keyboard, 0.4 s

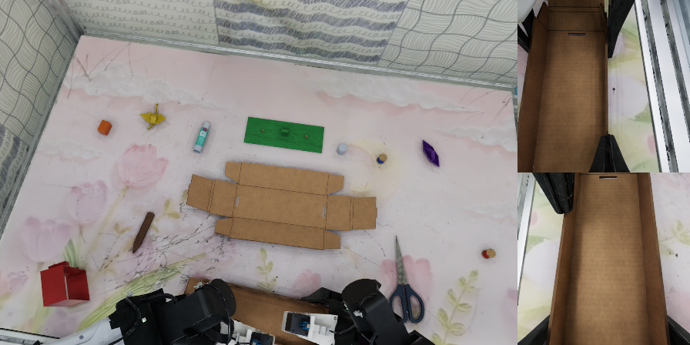R 94 751 -28, -64 76 11, 20 2 98, 87. L -24 727 -45, 59 80 -14, -21 -2 -98, 2. Camera 767, 1 94 35, 100 -1 0

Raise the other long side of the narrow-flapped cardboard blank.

R> x1 L> a1 r1 s1 x2
